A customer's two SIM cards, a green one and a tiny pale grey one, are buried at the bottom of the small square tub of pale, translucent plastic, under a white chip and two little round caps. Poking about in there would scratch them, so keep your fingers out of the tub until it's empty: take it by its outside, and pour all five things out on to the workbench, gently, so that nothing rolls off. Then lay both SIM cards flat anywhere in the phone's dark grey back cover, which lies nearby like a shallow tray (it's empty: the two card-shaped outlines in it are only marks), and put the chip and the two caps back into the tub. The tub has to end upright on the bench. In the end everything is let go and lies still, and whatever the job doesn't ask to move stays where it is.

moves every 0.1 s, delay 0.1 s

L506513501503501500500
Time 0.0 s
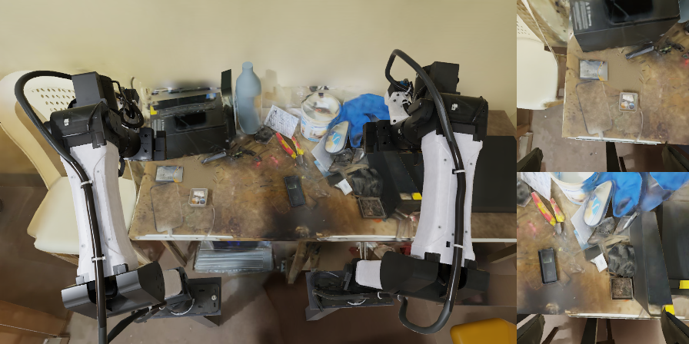C558 R569638358501589546600496504092 L428638353498588547600499506092

L511526502507501499500
L516535500509501499500
L520534497510501499500
L520534498510501500500
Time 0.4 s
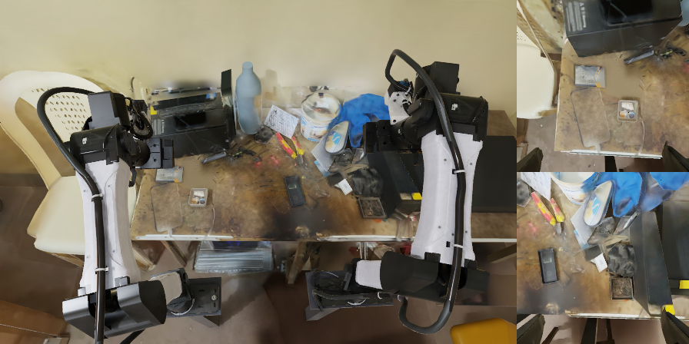C558 R569638358501589546600496504092 L431647355499585553600498505092

L514525497507500500500
L513526497506500500500
L513529500509500500500
L516536499510501500500
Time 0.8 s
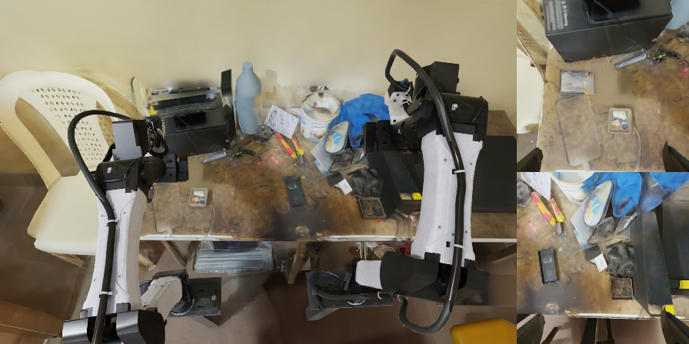C558 R569638358501589546600496504092 L438659356501578563600497502092

L511527498506500500500
L510527498506499501495
L511529501508499501495
L513536499508500501500
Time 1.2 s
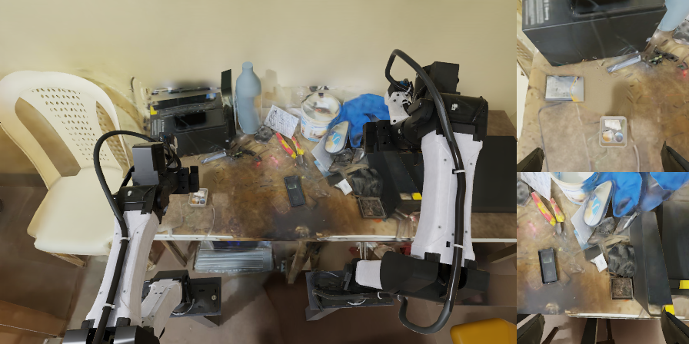C558 R569638358501589546600496504092 L443669356503572570600497499088

L510539498507499501500
L508540498506499501500
L505534498504499501500
L503530498
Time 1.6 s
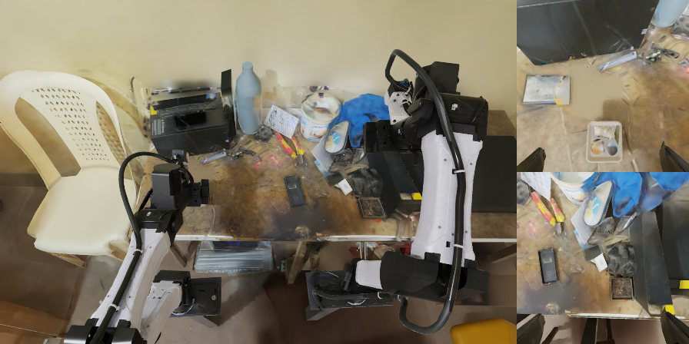C558 R569638358501589546600496504092 L446683356503566575600497498088

L502526499502499501500
L502527498
L501522497500500500500
L500517498
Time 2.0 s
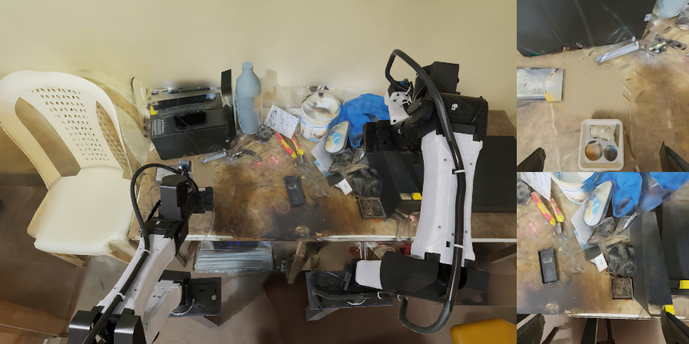C558 R569638358501589546600496504092 L447691356503565576600497498088

L500513499
L501513499
L501513499
L501511499
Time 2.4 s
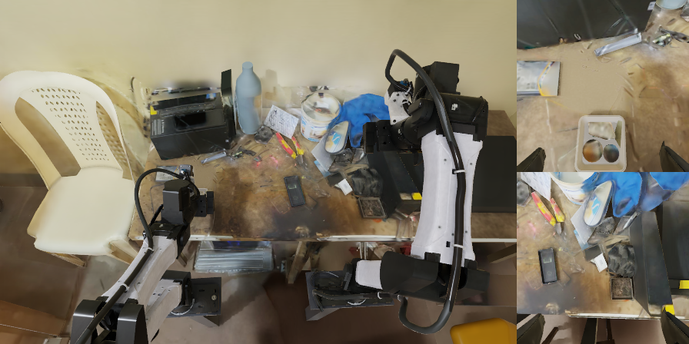C558 R569638358501589546600496504092 L447694356503564577600497498088

L500511499
L500510499
L501509498
L501506498
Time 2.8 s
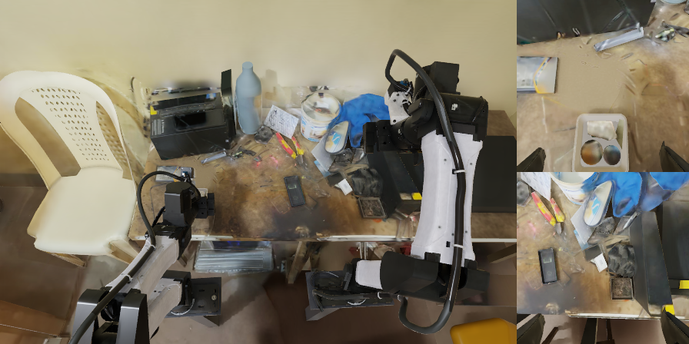C558 R569638358501589546600496504092 L447698356503565576600497499088

L500503499
hold
hold
L500504500
L500506501
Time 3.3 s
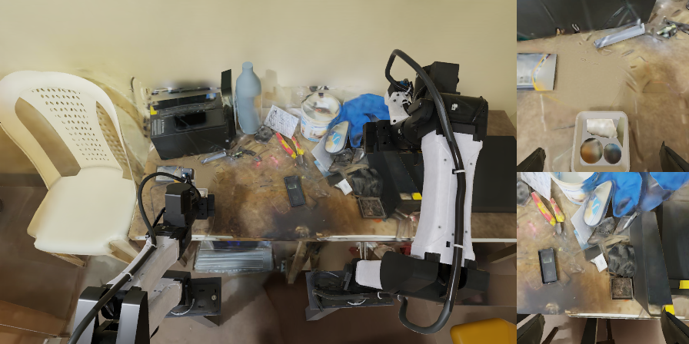C558 R569638358501589546600496504092 L447698356503564577600497499088

L499509501
L499509501
L498509501
L497509500
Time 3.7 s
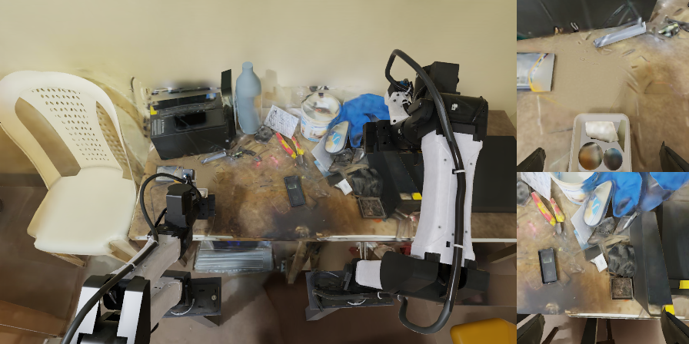C558 R569638358501589546600496504092 L447700357503564577600497499088

L497510500
L499510499
L500510498
L500510498
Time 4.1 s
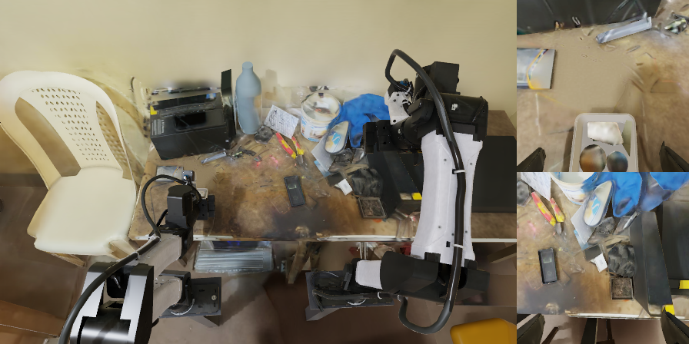C558 R569638358501589546600496504092 L446703358502564577600497500088

L500510499
L500510498
L500510498
L500509498
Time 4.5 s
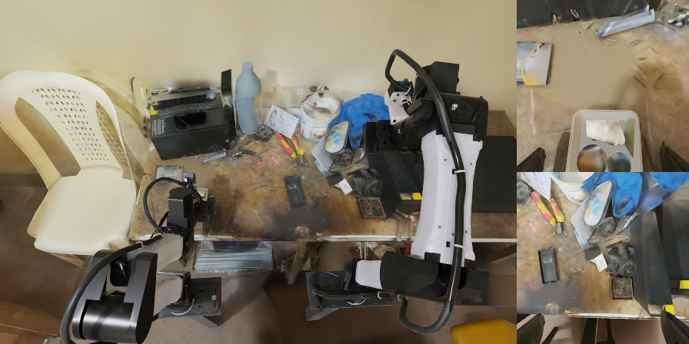C558 R569638358501589546600496504092 L446706358502564577600497500088

L500507498
L500504498
hold
hold
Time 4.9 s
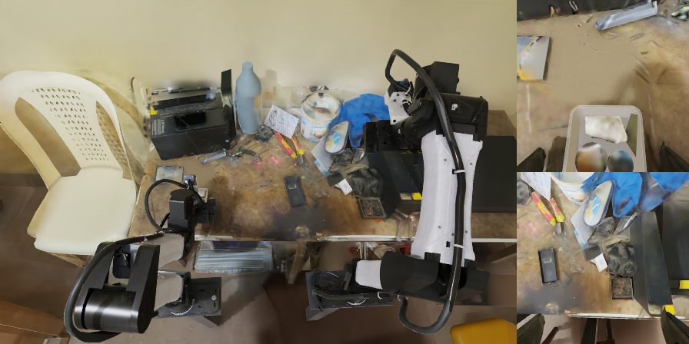C558 R569638358501589546600496504092 L446708357502565576600497499088

hold
L500501500501501501495
L500501500501501501495
L500501499500501501493
L500501499499501501493
L500500500500501500493
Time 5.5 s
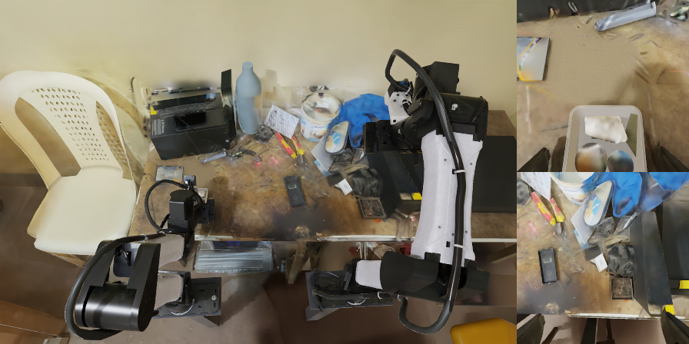C558 R569638358501589546600496504092 L446708357503564577600497499078

L500500500500500500493
L500500500500500500493
L500500500500500500493
L500500500500500500493
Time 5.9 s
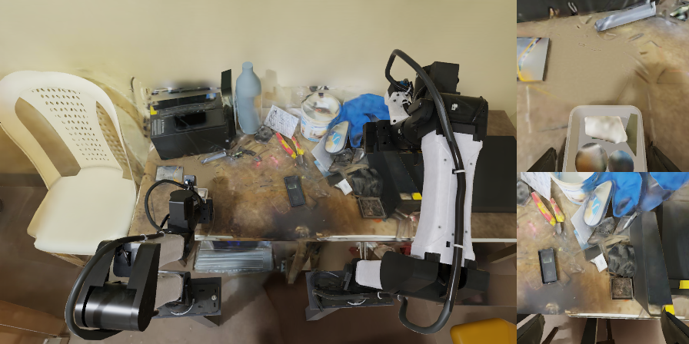C558 R569638358501589546600496504092 L446708357503564577600497499067

L500500500500500500493
L500500500500500500493
L500500500500500500493
L500500499500500500493
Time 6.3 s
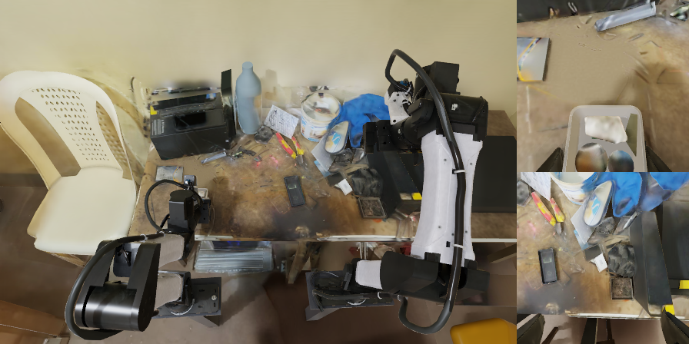C558 R569638358501589546600496504092 L446708357503564577600497499057

L500500500500500500493
L500500500500500500493
L500500500500500500493
L500500500500500500493
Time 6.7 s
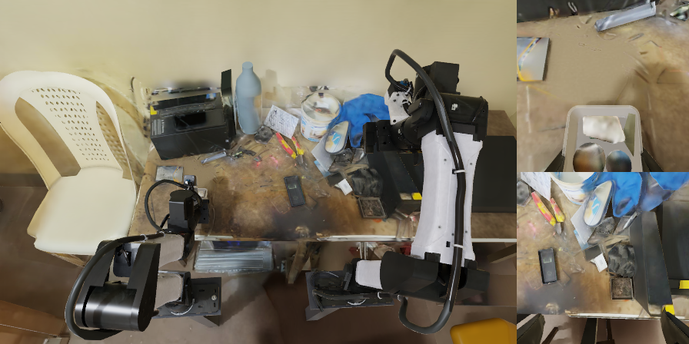C558 R569638358501589546600496504092 L446708357503564577600497499050

L500500500500500500495
L500500500500500500495
L500488499495499500506
L500476499491498500500
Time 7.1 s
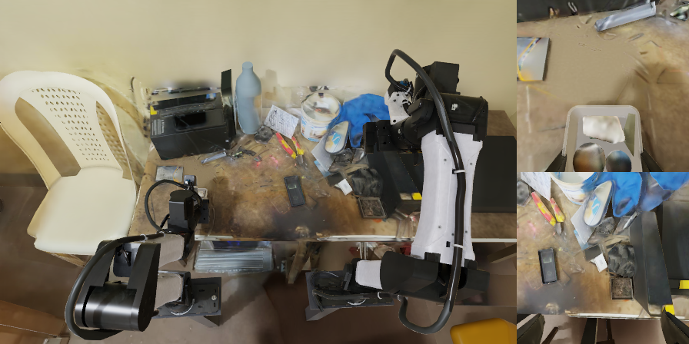C558 R569638358501589546600496504092 L446708357503566575600498499050

L501463502489492499500
L503454508490487499500
L505456515492483499500
L506464517493480499500
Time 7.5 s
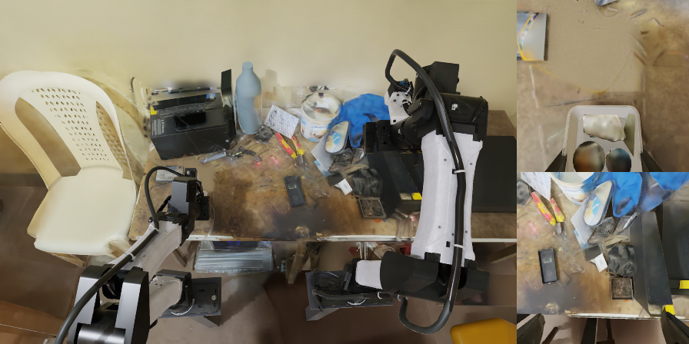C558 R569638358501589546600496504092 L448701353498581558600498505050

L508479513490478498500
L510485510489477497500
L514484511490476496500
L518483512490476495500
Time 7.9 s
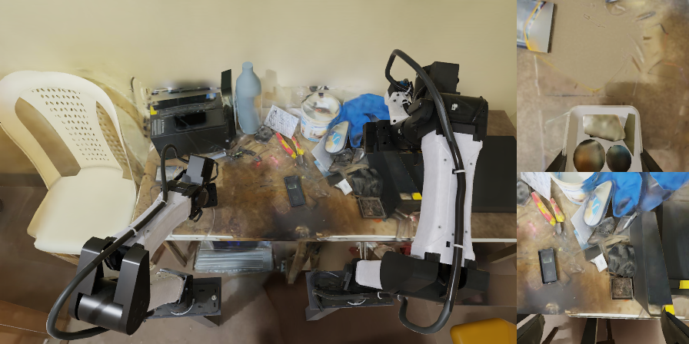C558 R569638358501589546600496504092 L451699353491590542598500521050

L521485512490476494500
L524486512490477493500
L527488511491477491500
L531489510490478490500
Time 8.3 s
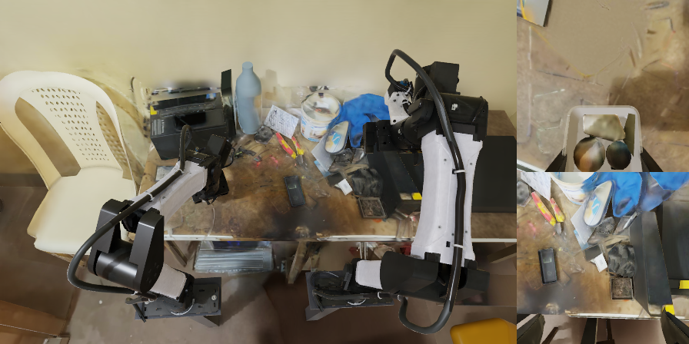C558 R569638358501589546600496504092 L458696354487597520590503543050

L534491508490478488500
L535492508489478487500
L536495507489479486500
L536496506489479486500
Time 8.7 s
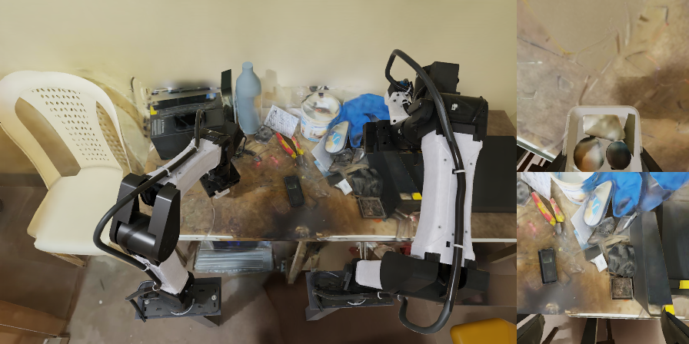C558 R569638358501589546600496504092 L467695354495600504580502561050

L536499504488480485500
L535501503488480484500
L533503503488480483500
L531504502488480483500
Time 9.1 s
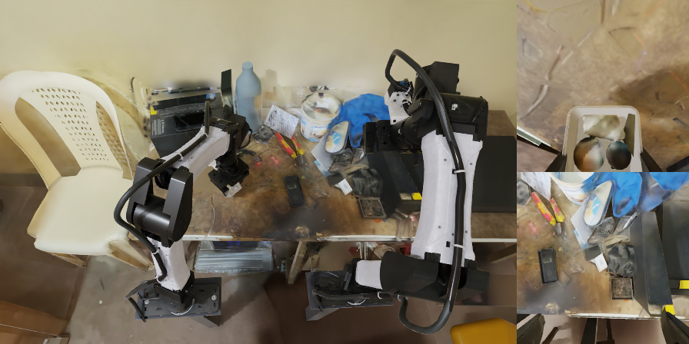C558 R569638358501589546600496504092 L477698354509599491567501574050

L528504501488480482500
L524505502488479482500
L519504503489479481500
L517505503490479480500
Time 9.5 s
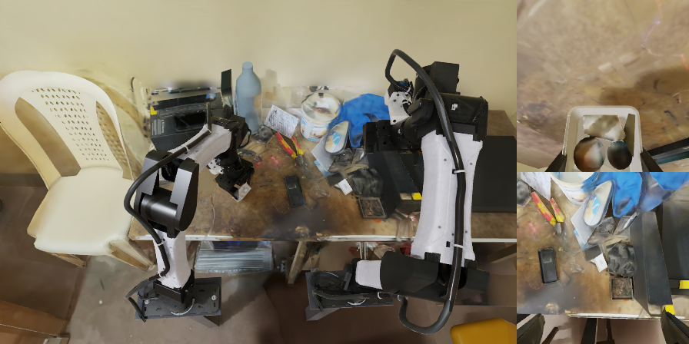C558 R569638358501589546600496504092 L484701354527595483552500585050

L513506499490480480500
L510506495488480480500
L506502495487486478500
L503498497488490476500
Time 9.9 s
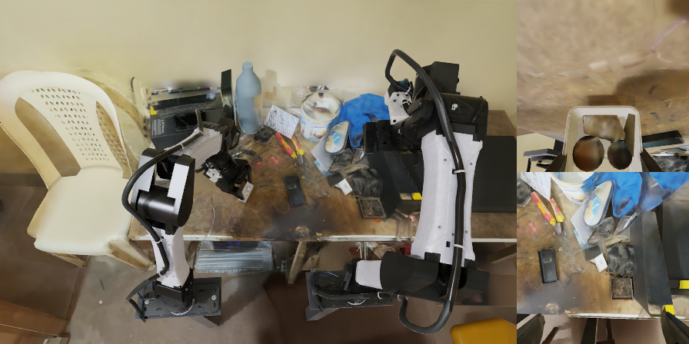C558 R569638358501589546600496504092 L487703354548586483534499594050

L502494499489495475500
L502490497491499474500
L505483498493501474500
L508476504496501474500
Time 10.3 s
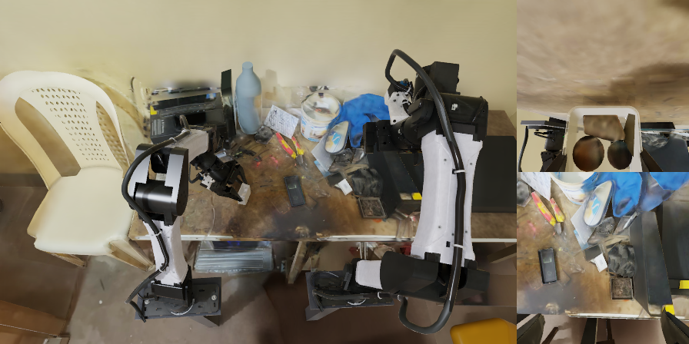C558 R569638358501589546600496504092 L486702351567570475529506596050

L511471507498501473500
L511470507499500473500
L510471507499499473500
L509471508499499474500
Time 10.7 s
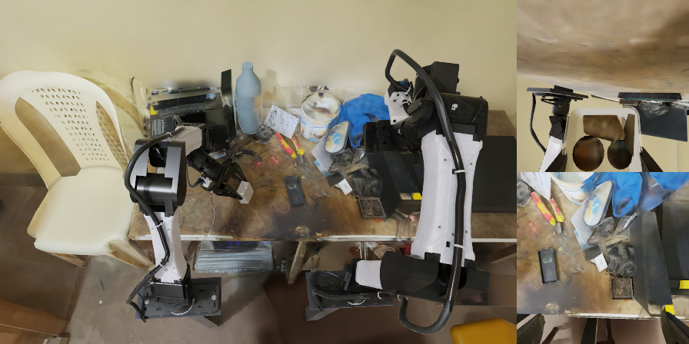C558 R569638358501589546600496504092 L488696350579553470531508595050

L507479510502499481500
L506487511505498487500
L504491509505498492500
L502492507502498495500
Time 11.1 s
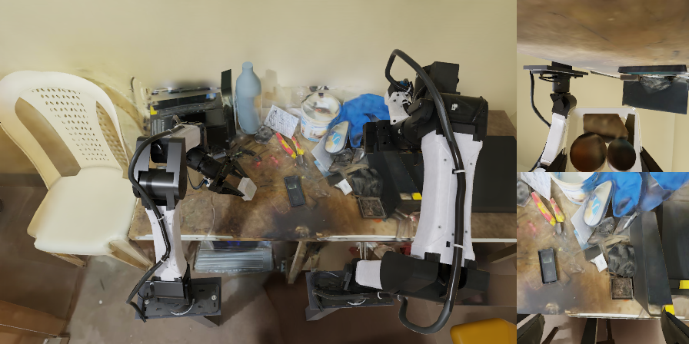C558 R569638358501589546600496504092 L490691351587539469532504595050

L502494506501498497500
L501495506
L501495505
L501495505
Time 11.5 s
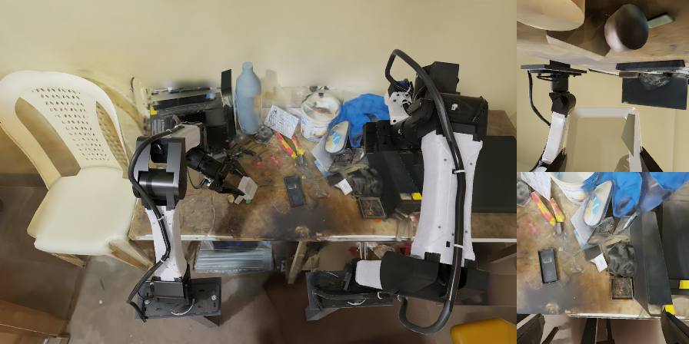C558 R569638358501589546600496504092 L490690351587538470532502595050

L501495505
L501495505
L501495505
L501495505
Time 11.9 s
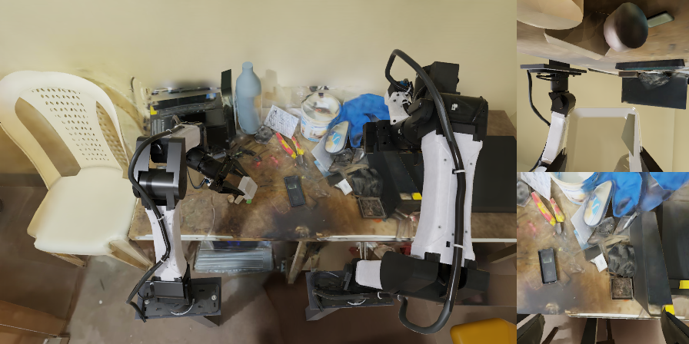C558 R569638358501589546600496504092 L490690352588537470531502595050

L500497503
L500498501
hold
hold
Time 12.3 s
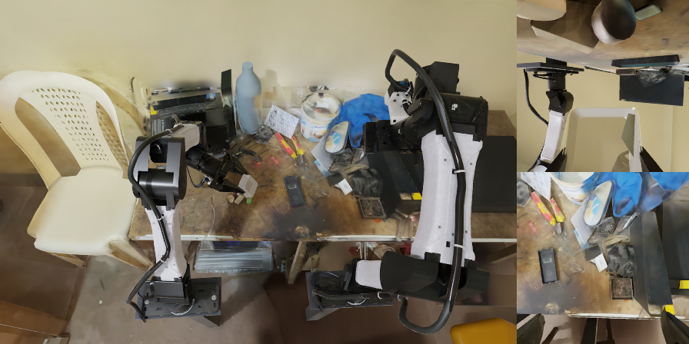C558 R569638358501589546600496504092 L491689353588537471530501595050

hold
L500496500500502504500
L500494500502504508500
L499492499504508515500
L499490496506511521500
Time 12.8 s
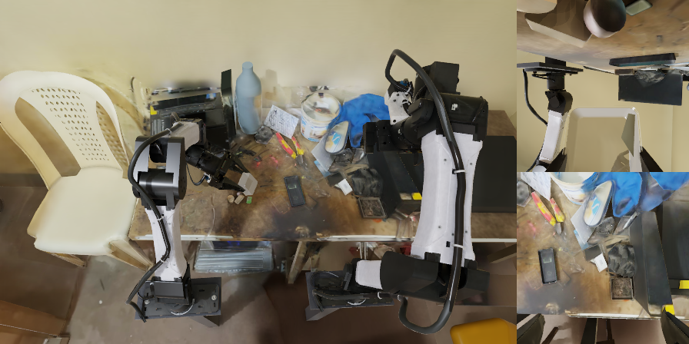C558 R569638358501589546600496504092 L490688354587540471531502595050

L501491494509513525500
L502493492511513526500
L502496492512512527500
L502499494513512527500
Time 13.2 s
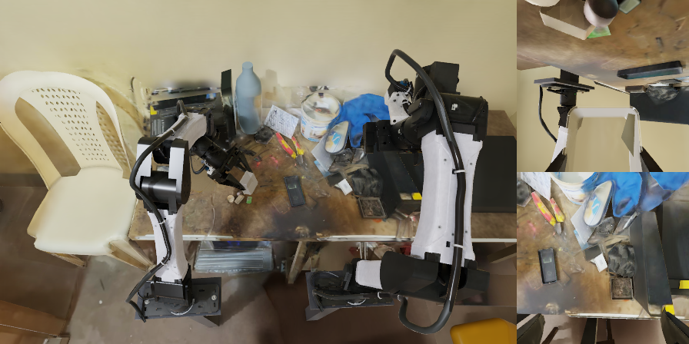C558 R569638358501589546600496504092 L491687353572560465543501590050

L502499495514512527500
L502498496515512526500
L503497496517511526500
L503497497518511525500
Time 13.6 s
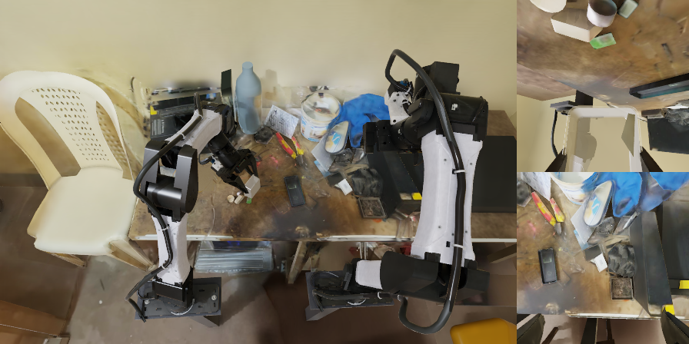C558 R569638358501589546600496504092 L493689351551578464555503584050

L504495498519511525500
L504495499520510524500
L504495501522510523500
L504493501522510523500
